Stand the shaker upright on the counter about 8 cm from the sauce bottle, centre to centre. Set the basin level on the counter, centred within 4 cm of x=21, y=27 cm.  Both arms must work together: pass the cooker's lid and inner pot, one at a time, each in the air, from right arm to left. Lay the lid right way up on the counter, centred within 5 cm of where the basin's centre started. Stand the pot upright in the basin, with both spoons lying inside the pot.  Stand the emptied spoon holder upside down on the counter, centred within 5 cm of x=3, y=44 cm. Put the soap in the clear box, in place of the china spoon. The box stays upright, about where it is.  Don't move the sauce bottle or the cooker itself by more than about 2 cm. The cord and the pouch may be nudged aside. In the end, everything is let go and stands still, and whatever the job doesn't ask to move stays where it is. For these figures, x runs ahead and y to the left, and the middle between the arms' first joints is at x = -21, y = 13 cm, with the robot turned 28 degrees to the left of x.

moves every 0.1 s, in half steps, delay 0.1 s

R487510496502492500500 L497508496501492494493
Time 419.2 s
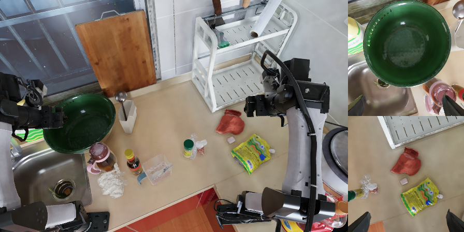C556 R569641355496587548600502505092 L393642346498588548600499506092

R475520493502484502500 L497516492500486488493
R452534488506470503489 L494528487503474479484
R435536482513460504489 L493528481506466471487
R445520483511466505494 L499514480507472477494
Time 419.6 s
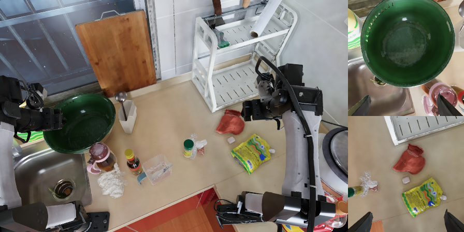C556 R566647354492588547599502512084 L392647345499589546599494514076

R443520483511464505492 L502516482509472473487
R438528486513458506492 L500522484510466470487
R448524485509466505500 L502516486507474475493
R443524483509462507500 L504518485509472473489
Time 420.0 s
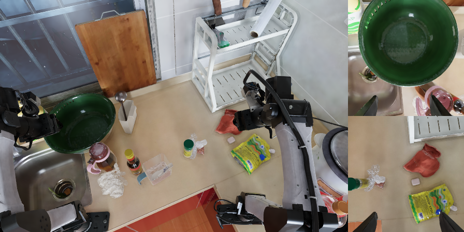C556 R558653351483586547596503529074 L390651342501588547594483529061

R436528486513458506500 L500522484510468470489
R446522485511466507500 L502516484507474475495
R443524483509464507500 L502516486507472473500
R435528484513460506500 L500522486508468471500
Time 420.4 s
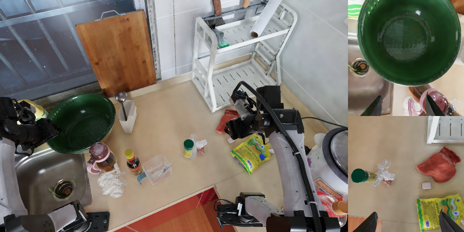C556 R550660349473584546589504546074 L389656339505587549585471543050

R446522485509466507500 L502518488507474475500
R445526481509464507500 L502518486509472473500
R437530482511460509500 L500522486510466470500
R447522483509466507500 L502516488507474475500
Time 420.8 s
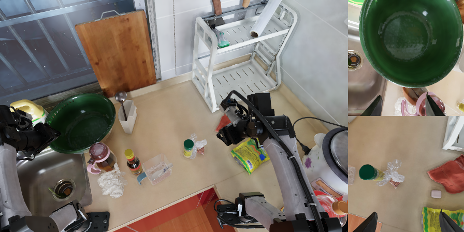C556 R542667347463583543579504561074 L388662337507585551573460556050

R445524481509464507500 L502516488509472473500
R437528482513458508500 L500522488510468470500
R449522480509466507500 L502518488507474475500
R449522478507466507500 L505516489507474475500
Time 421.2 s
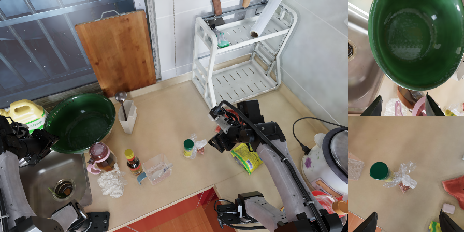C556 R535672345456581539569503572074 L387666334509584553560453565050

R448520485509466509500 L501516492509474477500
R447524481509466509500 L501518490507474477500
R453520482507468507500 L500518488509472475500
R459516483505472507500 L499518490509472475500
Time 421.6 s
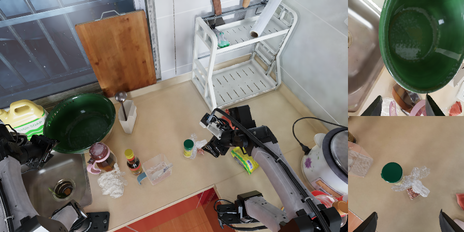C556 R528677342449579534558502582074 L386670332510582556545446572050

R464512487505476507500 L501516490509474477500
R472510490503482506500 L503508496508482481500
R477506491503486506500 L503504496508486483500
R481502494503488506500 L502504498508486485500
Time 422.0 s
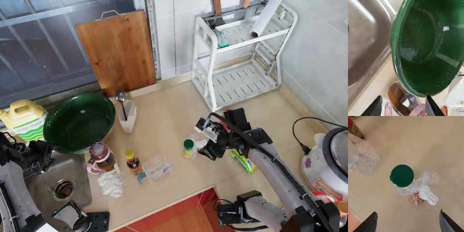C556 R524680341445578530550501587074 L385674330511581558528441576050

R481502494503488506500 L501508496508484487500
R481502494503488506500 L501508496506484487500
R481502492503488506500 L501508494506484485500
R483502494501490504500 L502504498506486487500
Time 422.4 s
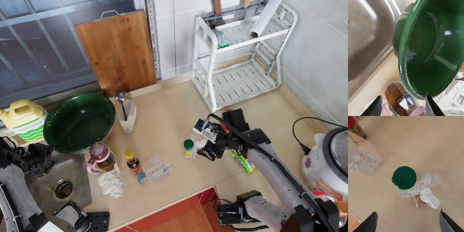C556 R523681341444578529547501588074 L385676329511580559519440577050

R487498494501492504500 L502500500507492491500
R487498496501494504500 L504494501507496495500
R490494497503494506500 L502494502506498497500
R490494497503494506500 L504494501506498497500
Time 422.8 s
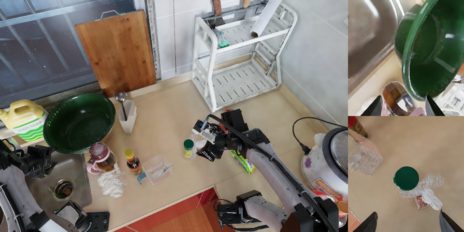C556 R523681340444578528546501589074 L385677329512579560514439578050

R490496497503494506500 L502494502506498497500
R490496497503494506500 L502494502506498499500
R492496497501494504500 L502494502506500499500
R492494497501494504500 L502494502506500499500
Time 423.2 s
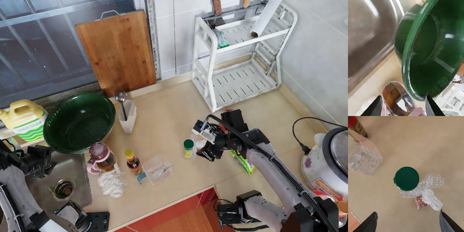C556 R523681340444578528546501589074 L385677329512579560514439578050

R490494497503494506500 L504496501
R492492497503496506500 L504496501
R492492497501496506500 L504494501
R492492497501496506500 L502494502
R492492497503496506500 L502494502
R482504502503496506500 L502494502
R473516508501496506500 L502494502
R461534511 L502494502
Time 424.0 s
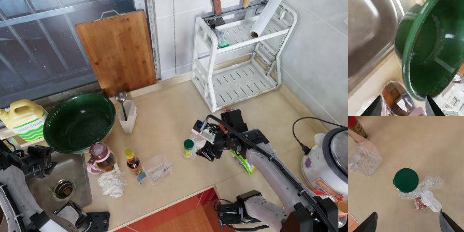C556 R521682341443577529545499589074 L385677329512579560514438578050

R459546513 L502494502
R471540508 L502496502
R477536507
R479528509
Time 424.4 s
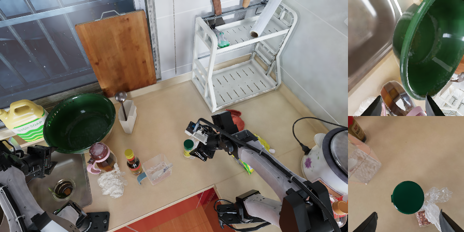C556 R515689344441576528543500590074 L385676329512578562514437576050

R481526509
R485524506
R487520506
R489518506
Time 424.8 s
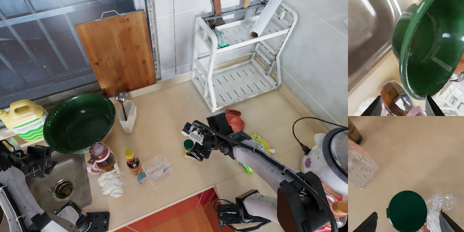C556 R512692345441576527543501590074 L385676329512577562514437576050

R489516506
R488516504
R486516504
R490514503
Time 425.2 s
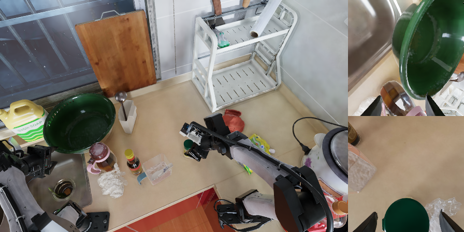C556 R511695346441576527543501590074 L385676329512577562514437576050

R492508501
R496504501
R496502501
hold
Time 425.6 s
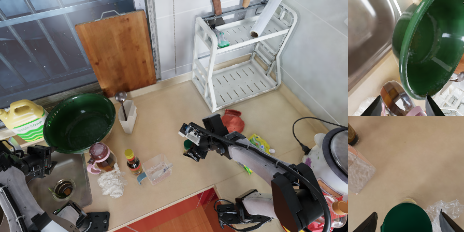C556 R510696346442576527544501590074 L385676329512577562514437576050

hold
hold
hold
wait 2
R500500500500500500495
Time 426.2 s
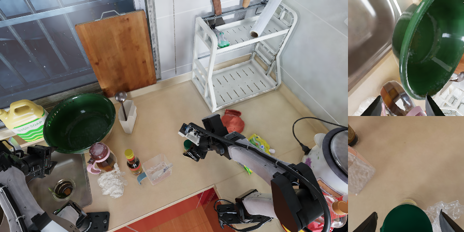C556 R510696346441576527544501590074 L385676329512577562514437576050

R500500500502500500495
R500500500502500500492
R500500500500500500492
R500498500500500500492
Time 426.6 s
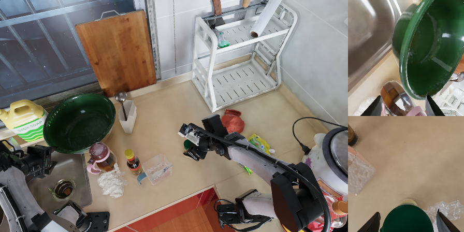C556 R510696346442576528544501590064 L385676329512577562514437576050

R500496500500500500492
R498496500500500500492
R498496500500500500492
R500496502502500500492
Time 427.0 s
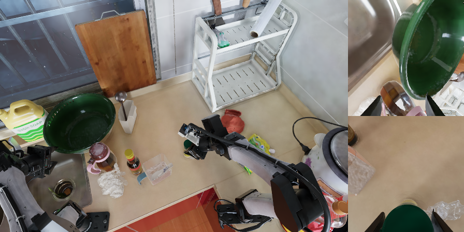C556 R510696346442576528544501590054 L385676329512577562514437576050

R500496502502500500492
R500496502502500500492
R500496502500498500492
R500496500500498500492
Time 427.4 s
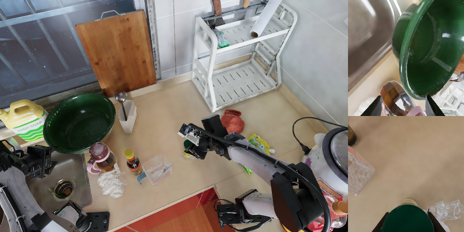C556 R510696346442577528544501590042 L385676329512577562514437576050

R498496500500498500492
R500496502500498500495
R500496502500498500495
R498496502500498500506
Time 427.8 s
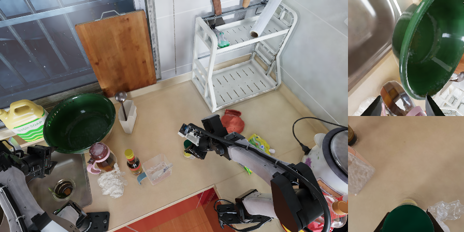C556 R510696346442577528544501590040 L385676329512577562514437576050

R498496500
R498496502
R500496502
R498496500
R498496500
R500496502
R498496502
R498496502
R498496502
R500496500
R498496500
R498496502
R498480502
R498466502
R504440501503490504500
R509416507507480507500
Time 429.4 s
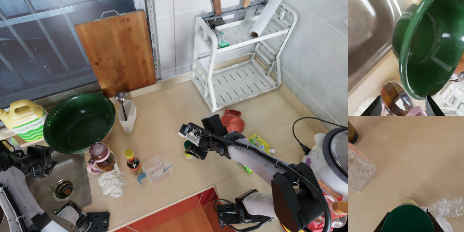C556 R511696344444579524544504590040 L385676329512577562514437576050

R511400511512464515500
R514394512517452520500
R509398507519442524500
R501404504519438524500
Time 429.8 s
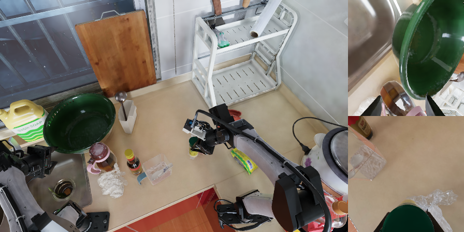C556 R516685344440579512530509595040 L385676329512577562514437576050

R479398507520436526500
R463388511521436525500
R426388520523448523500
R394396524523462519500
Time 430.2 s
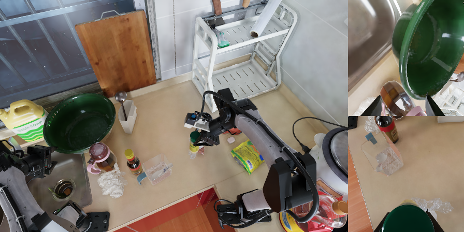C556 R514674344435576496505509599040 L385676329512577562514437576050

R389414515514476516500
R402430509504490512500
R417440511499500508500
R439452512499502506500
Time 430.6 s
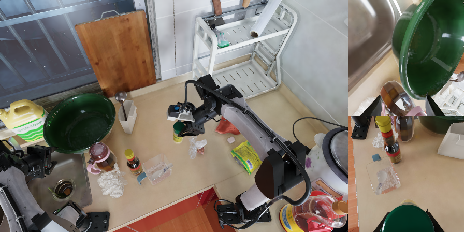C556 R496662347432573492489501599040 L385676329512577562514437576050

R441456514
R436456517502504502500
R421450516
R441458512
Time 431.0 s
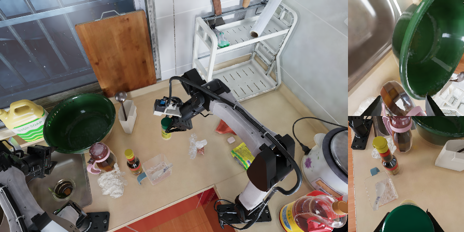C556 R486658349432573492488501599040 L385676329512577562514437576050

R443468512500502502500
R435472513
R419472511502500500500
R440478506
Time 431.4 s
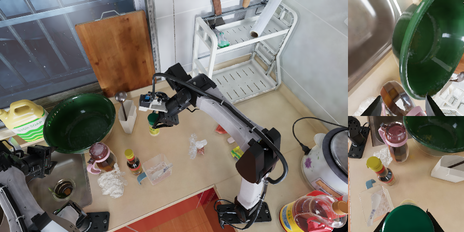C556 R475654351432573492488500599040 L385676329512577562514437576050

R446496505502500500500
R444512505
R440516504502498500500
R450536501
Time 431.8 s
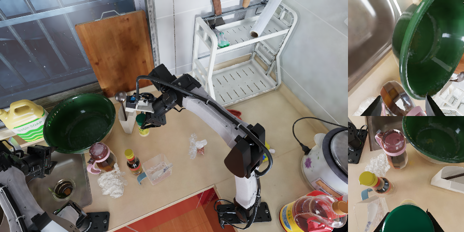C556 R463658350434575490486500599040 L385676329512577562514437576050

R462546501502498500500
R480536499
R491556491
R493568491498498498500
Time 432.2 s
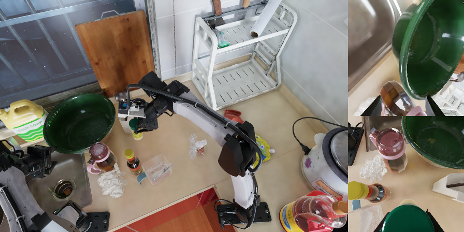C556 R458665351434574491484498599040 L385676329512577562514437576050

R500554488
R504548485498496498500
R502550488
R506540485
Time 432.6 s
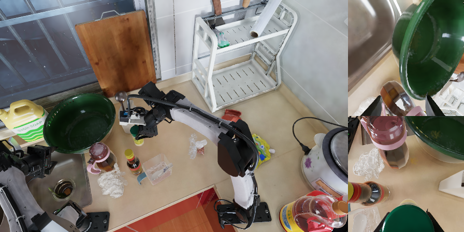C556 R458678350436576489484501599040 L385676329512577562514437576050

R508538483500494500500
R504532487503494504500
R504532487503494504500
R504528485500494502500
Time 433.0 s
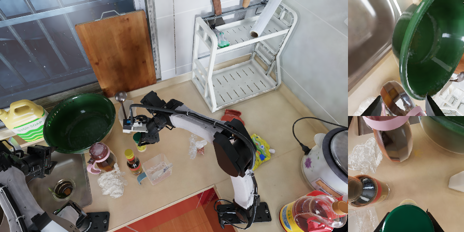C556 R459687348437577488484502599040 L385676329512577562514437576050

R500520488503494504500
R501518490503494504500
R501516492503494504500
R501512494501494504500
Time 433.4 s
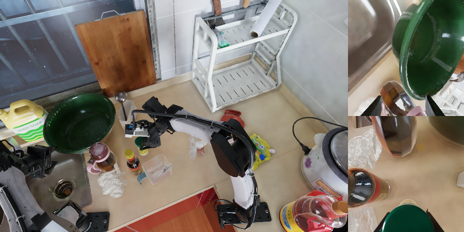C556 R460693347438577487483503598040 L385676329512577562514437576050

R499506494501496504500
R499508494
R497510494
R497512494
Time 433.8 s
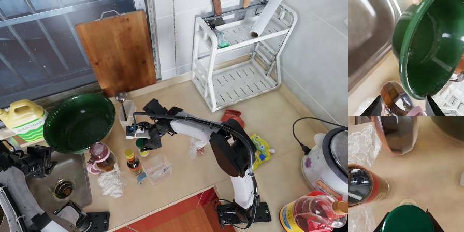C556 R460695346438577487482502598040 L385676329512577562514437576050

R497514494
R499510494
R499506494
R499504494
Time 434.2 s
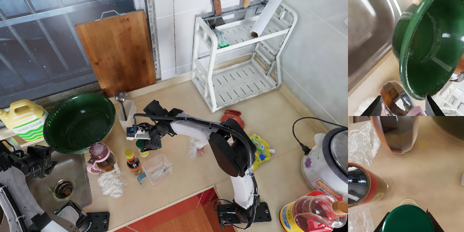C556 R460696347437577488482501598040 L385676329512577562514437576050

R499504494
R499504494
R499504494
R499504494
R499504494
R499504494
R499504494
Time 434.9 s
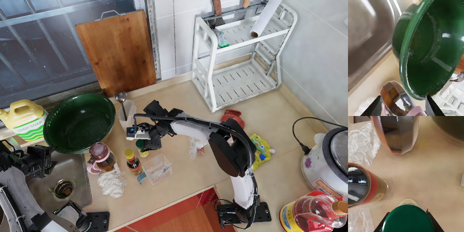C556 R460696346437576488482501598040 L385676329512577562514437576050

R499504496
R499504496
R499504496
R499504496
R499504496498498500516 L501512508
R499504496498498500516 L504522518
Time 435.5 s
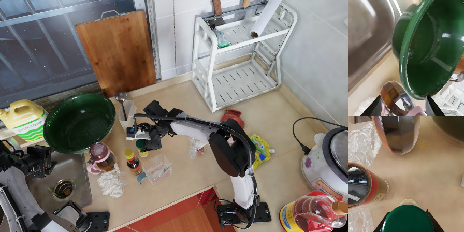C556 R460697346437576487481501598046 L385676330511577563514436576050

R500502498500498500510 L510540529
R500494500 L513552537
R506482503 L512552531493496495500
R515472504 L509548521489494493500
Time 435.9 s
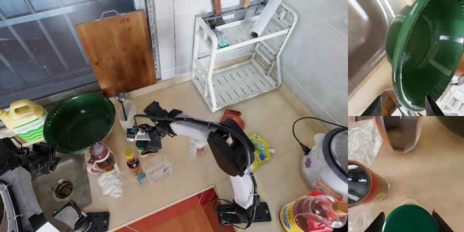C556 R460698346437577486480502598056 L385681335511575565516434573050

R527458507 L506538513491494495500
R530444512 L506532511492496497500
R529432518507502507500 L505526507492498497500
R519430522509502511500 L505520505494498497500
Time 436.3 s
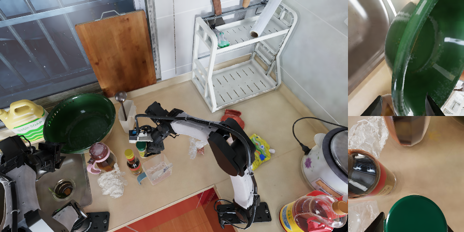C556 R465698344441579482479507598056 L386686338512576564513435575050

R515428520509502511500 L503518506
R514432518509502509500 L505518505
R513432522509502509500 L504518503494500499500
R511428525511502511500 L504518503494500501500
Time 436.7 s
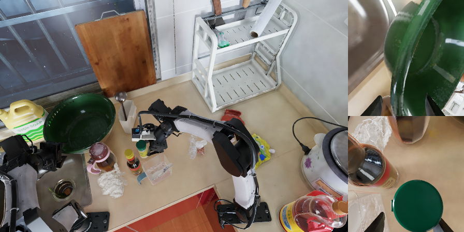C556 R467696344441579481479508597056 L386687339512576564512435575050

R509424525514502512500 L503518504494502501500
R509424525514502512500 L503518504494502501500
R507424525512502513500 L503518504494500499500
R505430526512504513500 L504516503
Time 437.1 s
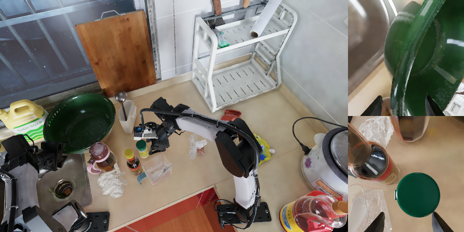C556 R469694344441579481479508597056 L386688340511576564513435575050

R501434524512504513500 L504514501
R501438520512502513500 L504512499
R499440520511502511500 L504512499
R501442520511502511500 L504512499
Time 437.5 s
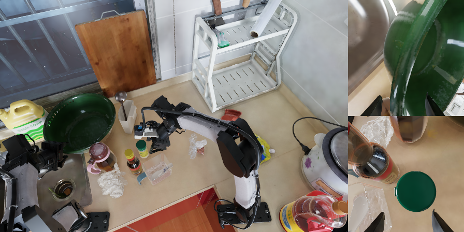C556 R469693345441578481479508597056 L386688340512576564512435575050

R499442520511504511500 L504512499
R499442520511504511500 L504510499
R501442520511504511500 L502510500
R501442520511504511500 L502508500
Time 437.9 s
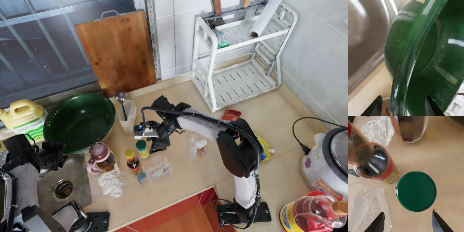C556 R469693345441578481478508597056 L387689340512576564512435575050

R499442520511504511500 L502508500
R499444520511504511500 L502508500
R499444520511504511500 L502508500
R501444520511504511500 L502508500
R501444520511504511500 L502506500
R501444520511504511500 L502506500
R501444520511504511500 L500506500
R501444520511504511500 L500504500
R498452518509504509500 L500504500
